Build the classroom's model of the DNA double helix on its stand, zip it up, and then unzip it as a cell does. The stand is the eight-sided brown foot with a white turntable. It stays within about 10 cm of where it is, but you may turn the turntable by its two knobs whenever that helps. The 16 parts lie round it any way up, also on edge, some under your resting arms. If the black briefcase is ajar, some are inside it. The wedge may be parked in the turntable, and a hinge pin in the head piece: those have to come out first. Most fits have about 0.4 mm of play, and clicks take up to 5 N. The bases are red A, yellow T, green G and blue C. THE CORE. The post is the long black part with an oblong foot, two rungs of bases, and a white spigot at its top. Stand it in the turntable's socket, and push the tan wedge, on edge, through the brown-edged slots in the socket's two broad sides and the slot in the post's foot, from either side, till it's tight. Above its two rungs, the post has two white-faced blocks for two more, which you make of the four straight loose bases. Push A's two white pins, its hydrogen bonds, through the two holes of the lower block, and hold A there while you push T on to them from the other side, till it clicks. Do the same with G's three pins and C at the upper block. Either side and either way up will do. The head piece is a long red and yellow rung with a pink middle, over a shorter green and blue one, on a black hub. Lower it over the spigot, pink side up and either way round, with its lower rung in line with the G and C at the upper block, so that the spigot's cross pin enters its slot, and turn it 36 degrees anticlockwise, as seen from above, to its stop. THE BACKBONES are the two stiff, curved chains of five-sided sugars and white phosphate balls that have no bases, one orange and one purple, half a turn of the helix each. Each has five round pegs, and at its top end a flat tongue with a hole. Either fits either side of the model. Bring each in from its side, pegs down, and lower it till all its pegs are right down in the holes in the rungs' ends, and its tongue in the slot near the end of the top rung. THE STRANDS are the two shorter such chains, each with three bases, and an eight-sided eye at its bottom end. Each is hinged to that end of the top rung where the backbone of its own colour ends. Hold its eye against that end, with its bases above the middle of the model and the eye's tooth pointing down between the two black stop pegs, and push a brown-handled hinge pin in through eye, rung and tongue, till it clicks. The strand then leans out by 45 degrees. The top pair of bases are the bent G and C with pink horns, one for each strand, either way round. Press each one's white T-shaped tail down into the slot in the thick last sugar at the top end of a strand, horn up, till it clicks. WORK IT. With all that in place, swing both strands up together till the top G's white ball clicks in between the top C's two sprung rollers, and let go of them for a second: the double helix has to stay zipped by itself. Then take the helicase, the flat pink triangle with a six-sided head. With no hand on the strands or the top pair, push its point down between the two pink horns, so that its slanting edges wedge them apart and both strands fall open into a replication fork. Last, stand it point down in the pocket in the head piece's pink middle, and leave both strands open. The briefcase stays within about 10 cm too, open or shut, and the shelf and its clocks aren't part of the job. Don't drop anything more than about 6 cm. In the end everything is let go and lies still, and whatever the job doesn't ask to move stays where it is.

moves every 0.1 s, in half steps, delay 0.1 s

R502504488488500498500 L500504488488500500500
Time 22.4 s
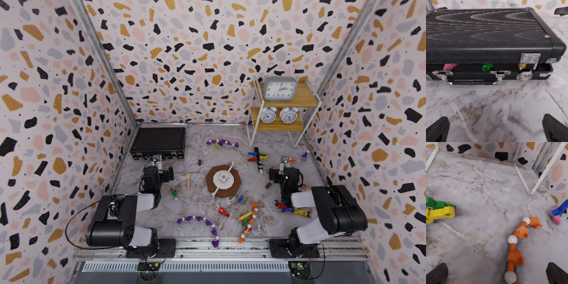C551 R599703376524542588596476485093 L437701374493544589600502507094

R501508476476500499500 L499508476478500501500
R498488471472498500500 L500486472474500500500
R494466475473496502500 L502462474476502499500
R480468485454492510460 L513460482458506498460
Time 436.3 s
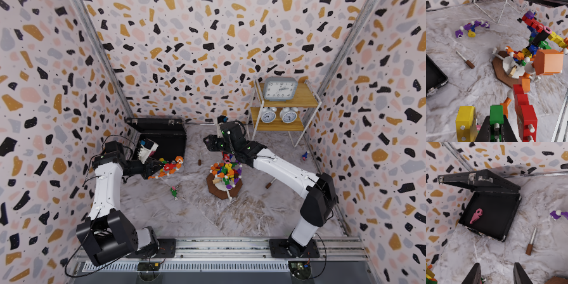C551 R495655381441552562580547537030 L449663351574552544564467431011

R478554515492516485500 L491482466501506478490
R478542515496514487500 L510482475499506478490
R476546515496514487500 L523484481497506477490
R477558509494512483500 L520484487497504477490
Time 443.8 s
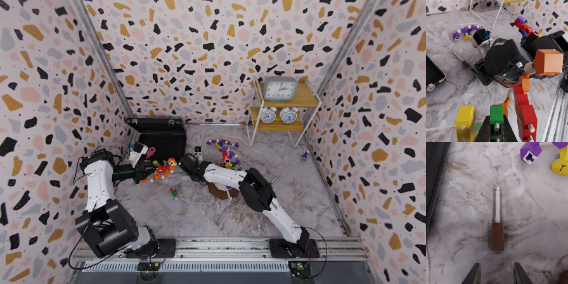C551 R485710383501570571600499501030 L446660347579544543560462429011

R496526530
R496524530
R496526528499500504500
R497526524
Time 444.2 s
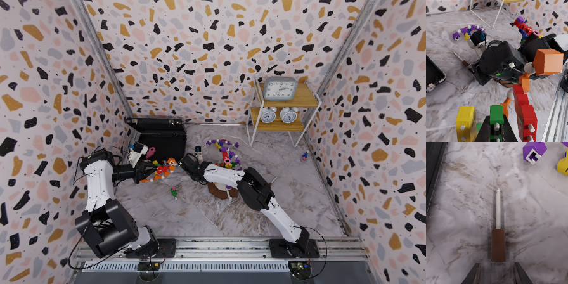C551 R485713386500569572600499500030 L446660347579544543560462429011

R495526521
R497526522
R497522522
R497518520
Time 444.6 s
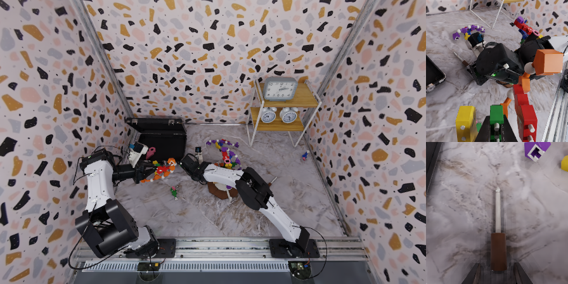C551 R485716387501569572600499500030 L446660347579544543560462429011

R496514516
R496510514
R494512513
R496512514
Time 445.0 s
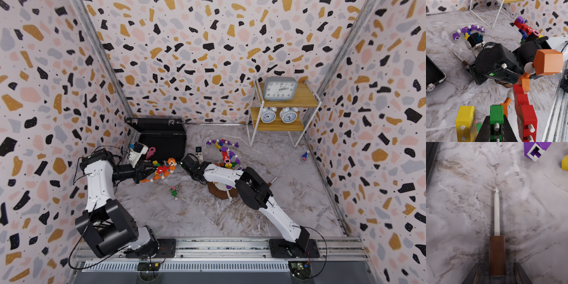C551 R485716388501569572600499499030 L446660347579544543560462429011

R496510512
R499508506
R498504502
hold
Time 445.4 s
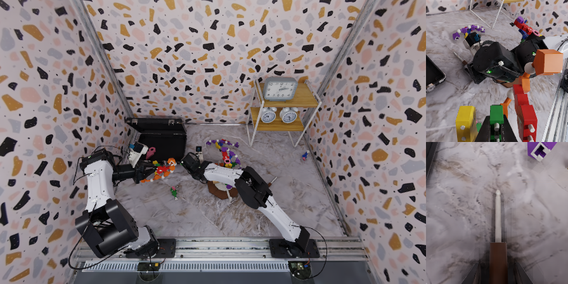C551 R485717390499570572600501500030 L446660347579544543560462429011

hold
hold
hold
R500502498498500498470
R500502498498500498470
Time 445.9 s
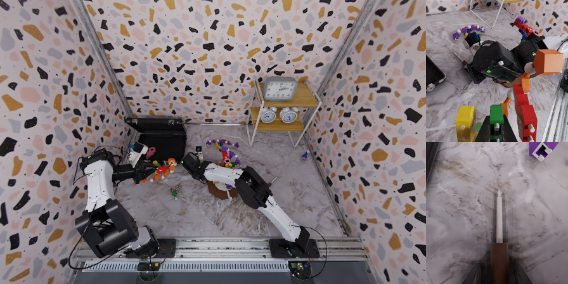C551 R485717390499570572600501501023 L446660347579544543560462429011

R500502498498500498486
R505502497498500498486
R505502497498500498486
R507490493497500495490
R512478490495500493490
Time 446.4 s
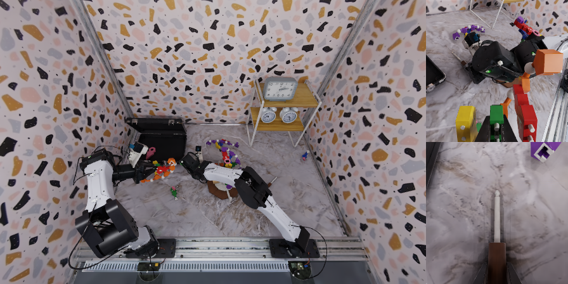C551 R484717390499570572600501501015 L446660347579544543560462429011

R509462491497500495490
R505446497
R498432500504500503490
R493416505505500507490
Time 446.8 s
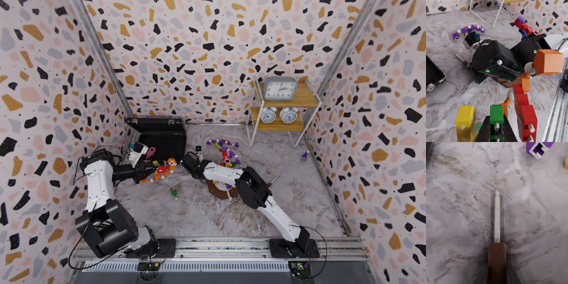C551 R486717389502572570600497501015 L446660347579544543560462429011

R493424505507500507490
R493432505507500507490
R495440503507500507490
R495442503507500509490
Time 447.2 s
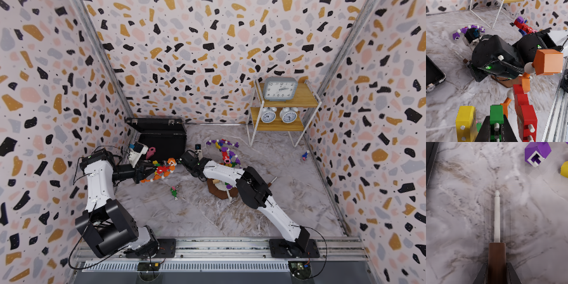C551 R486714389502572569600496501015 L446660347579544543560462429011

R493440505507500509490
R493440505507500509490
R493446505507500509490
R493460505507500507490
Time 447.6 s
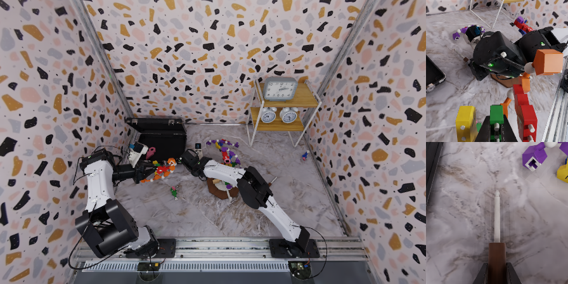C551 R485711389501572570600497501015 L446660347579544543560462429011

R495482503
R498500502
R500510500
R500510500
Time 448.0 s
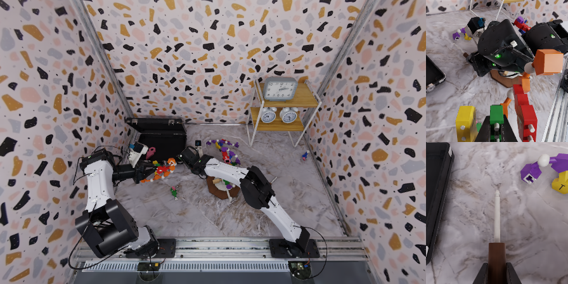C551 R485706390499570571600500501015 L446660347579544543560462429011

R500510500
R502510500
R504510501
R504510499
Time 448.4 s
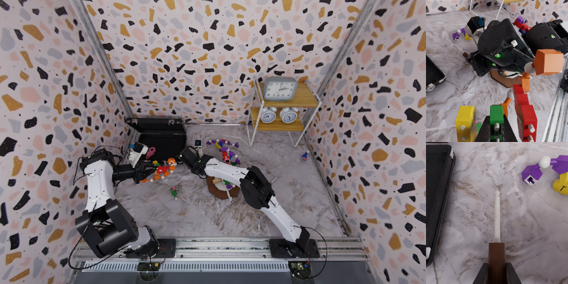C551 R484705390499569572600501501015 L446660347579544543560462429011

R504512499
R504512499
R504512499
R501484508505508507490
R495454518514514518490
R491422523520518527490
R486392526525520536490
R483358522528522542490
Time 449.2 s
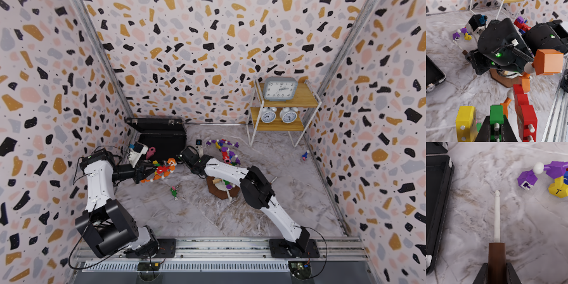C551 R485703392500566575600506495015 L446660347579544543560462429011

R482324516531522549490
R484304500531518553490
R487304480527514550490
R488340460519508539490
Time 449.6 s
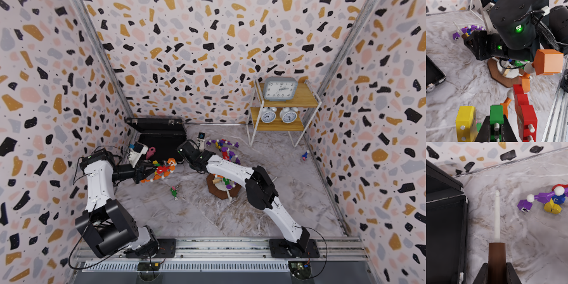C551 R483685394497557582597523488015 L446660347579544543560462429011

R487384448510502530490
R490418444505500521490
R496436443502498514490
R503454452499498510490
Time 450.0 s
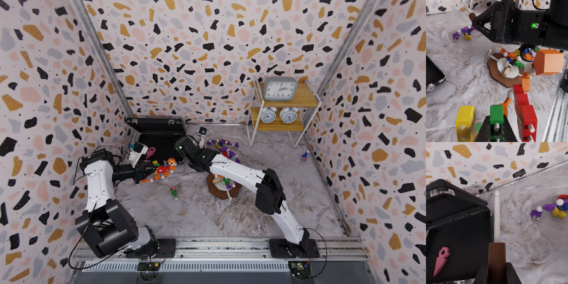C551 R480668387490550586592537490015 L446660347579544543560462429011

R504464460499498506490
R507470467497498506490
R507476467
R507476463
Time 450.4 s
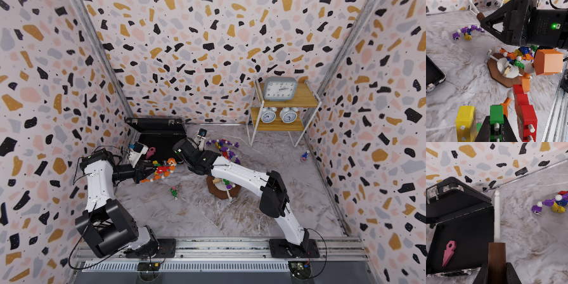C551 R480665381488550585592538491015 L446660347579544543560462429011

R505472462497498504490
R505468462497496504490
R507468465499496506490
R509470465499498506490
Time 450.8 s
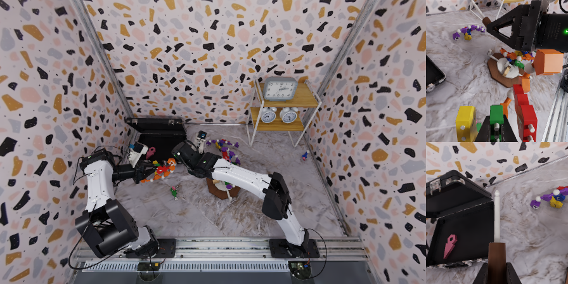C551 R480664377487551585592537492015 L446660347579544543560462429011

R507472467499498506490
R505472466497498506490
R509478467
R516480458495498503490
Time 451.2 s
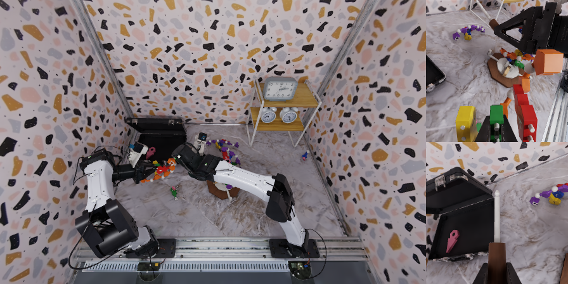C551 R480663372485552584592538493015 L446660347579544543560462429011

R520480448494498501490
R532474408492494501490
R543468371490490501490
R563468343488488498490
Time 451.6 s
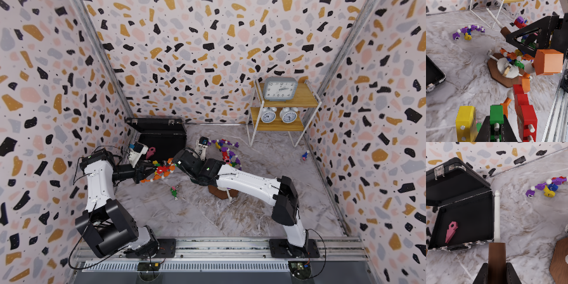C551 R484663361483556581594535495015 L446660347579544543560462429011

R574464339488486500490
R592478350488488496490
R605494360489488494490
R620510372489488490490
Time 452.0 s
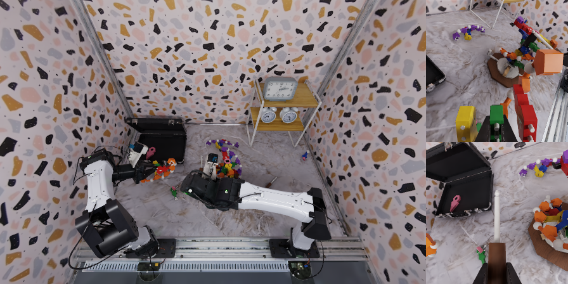C551 R493658337476560577594534503015 L446660347579544543560462429011

R627520379490488488490
R635528394492486487490
R637536407492484485490
R623540429496486485490
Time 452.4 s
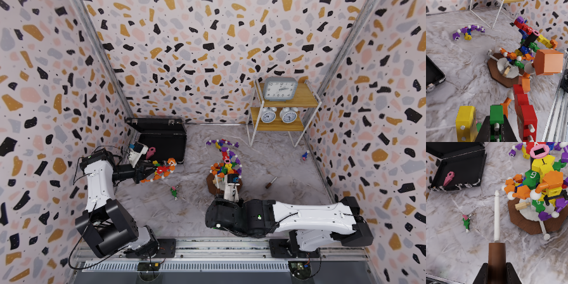C551 R515662314470565570595529514015 L446660347579544543560462429011

R607540445498488488490
R582534465497490490490
R566530477499494490490
R542516490499498494490
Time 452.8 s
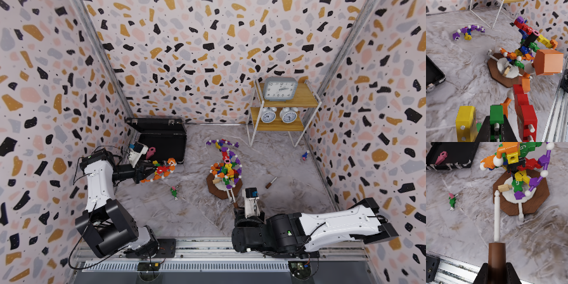C551 R528667307467567567594526521015 L446660347579544543560462429011

R525510494
R516504500
R512504500
R512504500
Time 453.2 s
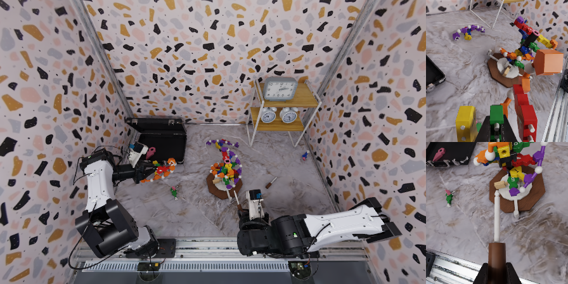C551 R530668306467567566594525522015 L446660347579544543560462429011

R512504500
R510502499
R508502499
R506500501
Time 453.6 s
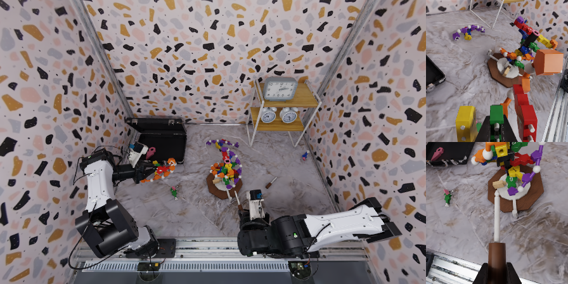C551 R531668306468568566595525521015 L446660347579544543560462429011

hold
hold
hold
hold
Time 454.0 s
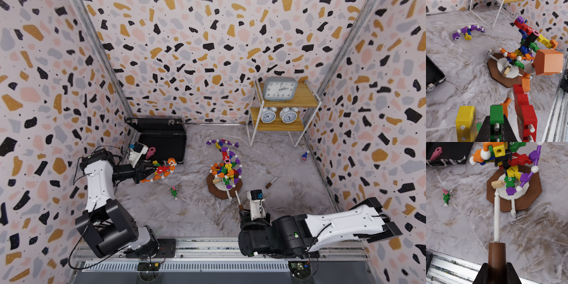C551 R531668306468568566595524521015 L446660347579544543560462429011

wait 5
L490488529489492508490
L482474556476482515490
L517486591455468520490
L557514611435456517490
L604526608432448506490
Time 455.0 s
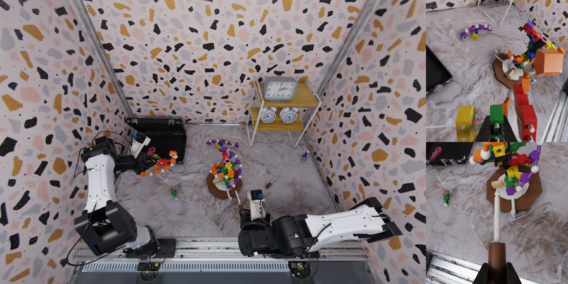C551 R531668306468568566595524521015 L452657355573557538566457438011

L615512612443438502490
L623486603460434494490
L629462598474432486490
L632448578483438477490
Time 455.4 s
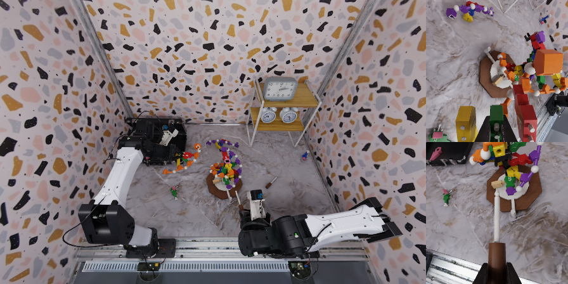C551 R531668306468568566595524521015 L476658363567568532575443466011

L637440562488446472490
L608446548496458475490
L583452538501468478490
L563454539503470480490
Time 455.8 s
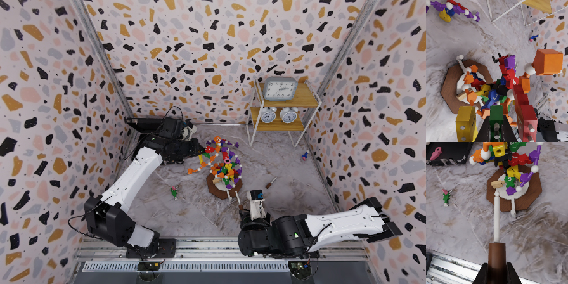C551 R531668306468568566595524521015 L496654364568565534572434481011

L557452541503470478490
L564446535503470476490
L569442528504472472490
L571436526504472470490
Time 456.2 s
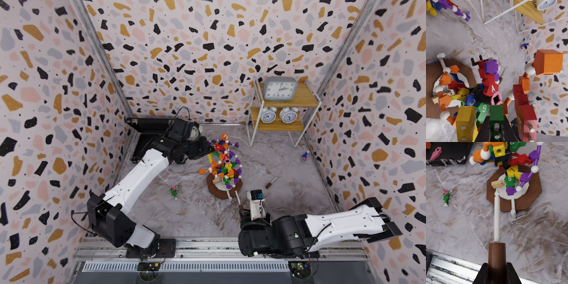C551 R531668306468568566595524521015 L506650363570561537567426494011

L571434526505472468490
L570432522503474468490
L570430516503476466490
L560436517504480470490
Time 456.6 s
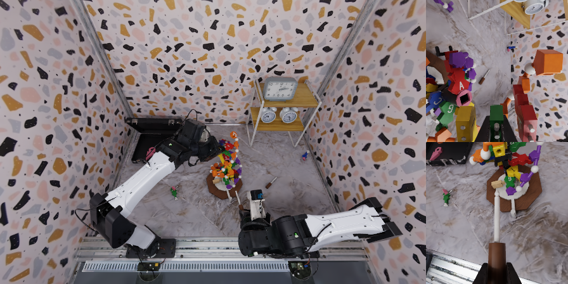C551 R531668306468568566595524521015 L516646360573556539560420502011

L550442517506482475490
L545440523510482475490
L545434525512482471490
L547454525512484471490
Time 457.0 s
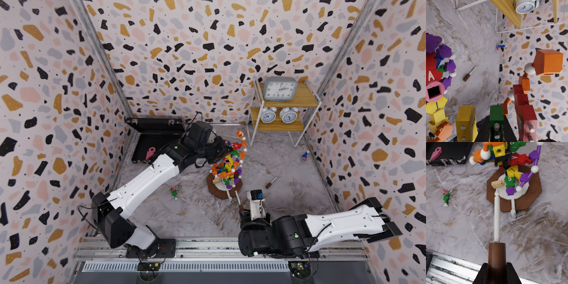C551 R531668306468568566595524521015 L524642357577550540551415509011

L547474523512486471490
L537496522511488477490
L530508518509488483490
L525494520510488483490
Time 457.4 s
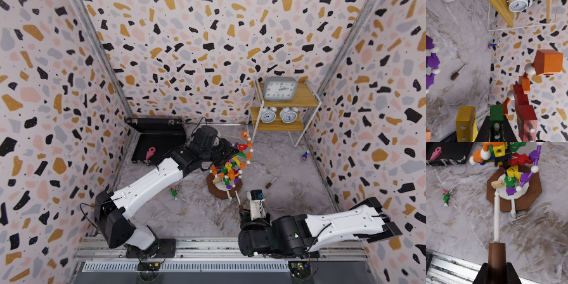C551 R531668306468568566595524521015 L529645355579546539546412512011

L527484520515490482490
L521494521516492484490
L515508520516494488490
L507520519514492490490
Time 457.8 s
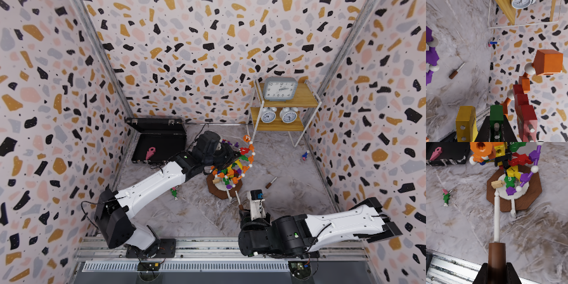C551 R531668306468568566595524521015 L531650355580545539544411513011

L505522519513492492490
L504522517513492492490
L502520514516492490490
L504500517516492488490
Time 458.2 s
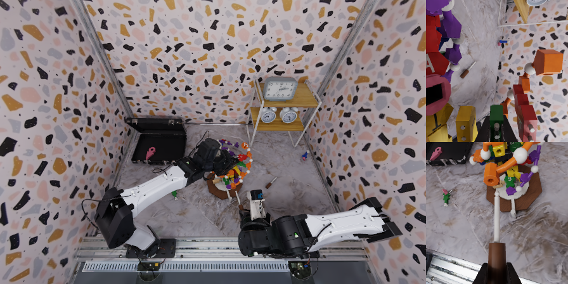C551 R531668306468568566595524521015 L530661354579547538545412514011

L503482519516492490490
L501482518511492494490
L501482518511492494490
L501482518511492494490
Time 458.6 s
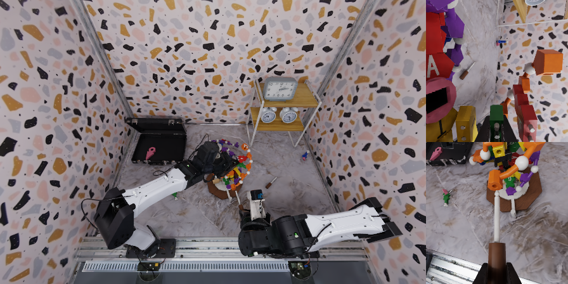C551 R531668306468568566595524521015 L531661354580545539544411513011

L501482518511492494490
L502482516511492495490
L502482512509494495490
L503484508507496495490
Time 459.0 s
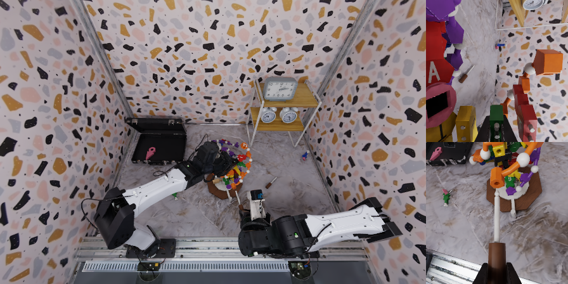C551 R531668306468568566595524521015 L530660355579543543542410511011

L503488505
L502492500
L502496498
hold
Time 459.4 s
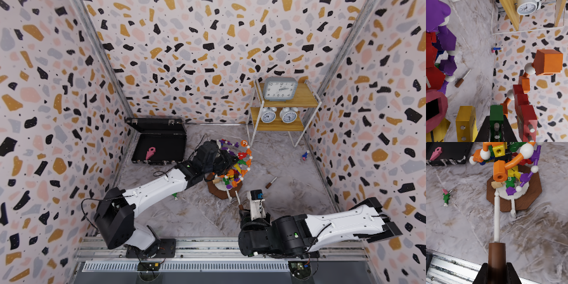C551 R531668306468568566595524521015 L531659356580541545541409510011

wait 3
R495500503500496502509
R491502507499492504500
R495502509499492506500
R499498510499494508500
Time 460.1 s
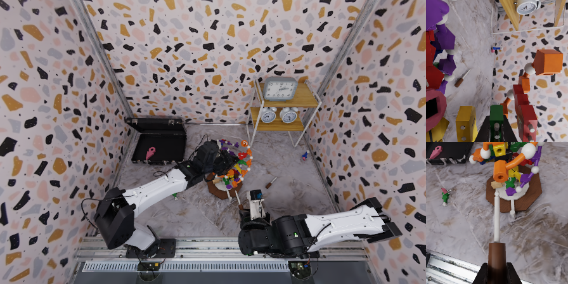C551 R532669307468567566595523523016 L531659356580541544541409510011

R501498508497494508500
R497500504495496507500
R495502505495498503500
R491502507496502499500
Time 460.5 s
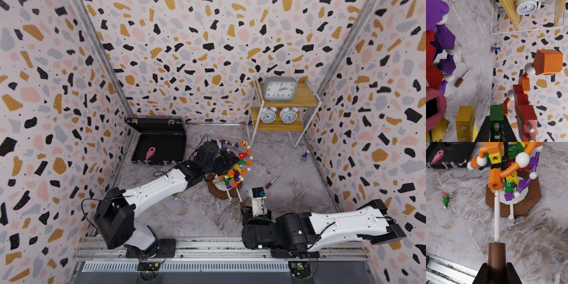C551 R533669309466566567594525524016 L531659356580541544541409510011

R491502505
R490502501
R490496497495498503500
R490494497495498505500
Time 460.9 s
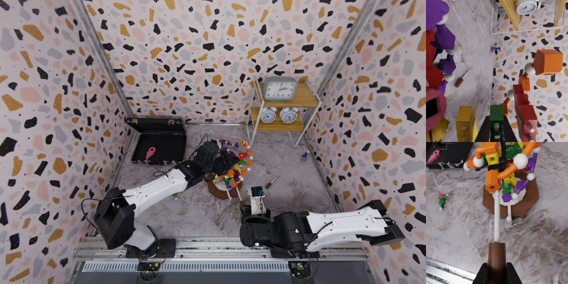C551 R533670310468566568595523522016 L531659356580541544541409510011

R490494497495498505500
R490494497495498505500
R491494495495498505500
R493494495495498503500
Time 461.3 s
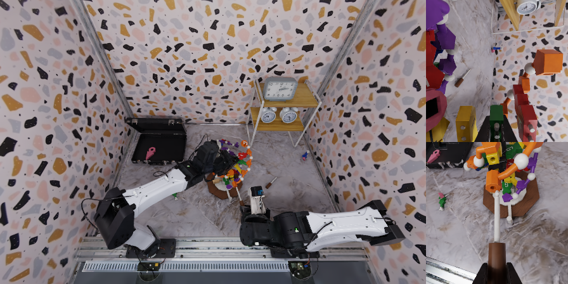C551 R533670310468567567595523522016 L531659356580541544541409510011

R494494497
R496496499
hold
hold
